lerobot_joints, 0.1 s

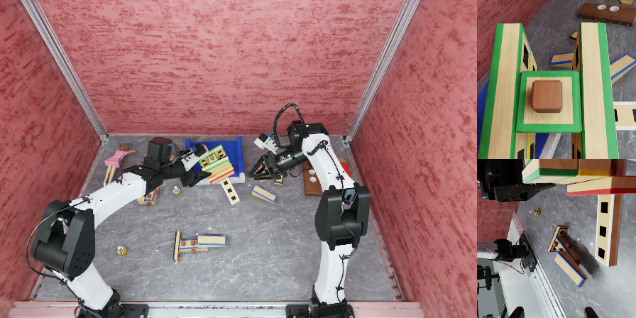R joints 8 115 109 -85 -58 -19, 356 -114 228, -12 84 -53, 38 -45 -81, 41. L joints -20 99 69 -5 31 32, 423 55 184, 48 -73 -49, -87 -45 -19, 62. Camera -126 -62 893, 64 0 -77, 0 -100 0
{"right_j1.pos": 7.6, "right_j2.pos": 115.0, "right_j3.pos": 109.2, "right_j4.pos": -85.5, "right_j5.pos": -58.1, "right_j6.pos": -19.4, "right_grip.pos": 43, "left_j1.pos": -20.2, "left_j2.pos": 99.0, "left_j3.pos": 69.4, "left_j4.pos": -5.0, "left_j5.pos": 31.3, "left_j6.pos": 31.5, "left_grip.pos": 64}

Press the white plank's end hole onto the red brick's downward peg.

{"right_j1.pos": 6.3, "right_j2.pos": 117.7, "right_j3.pos": 108.4, "right_j4.pos": -85.8, "right_j5.pos": -55.4, "right_j6.pos": -18.6, "right_grip.pos": 44, "left_j1.pos": -18.4, "left_j2.pos": 108.4, "left_j3.pos": 83.6, "left_j4.pos": -31.0, "left_j5.pos": 38.1, "left_j6.pos": 47.0, "left_grip.pos": 22}
